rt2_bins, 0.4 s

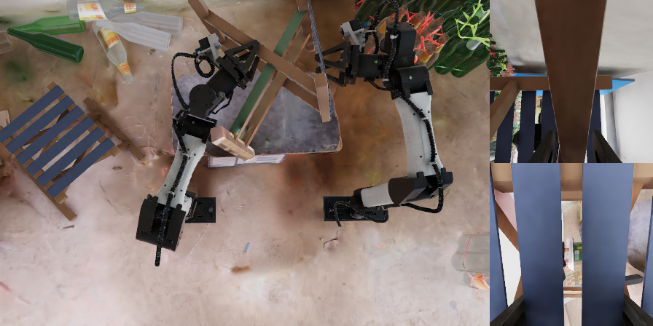R 321 -74 388, 15 95 -28, 6 -29 -95, 83. L 341 89 420, 68 -69 27, -8 29 95, 36. Camera -112 204 1290, 20 -9 -98, -2 -100 9

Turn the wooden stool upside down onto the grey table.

0 128 127 128 128 128 128 142 127 128 128 127 129 128 255
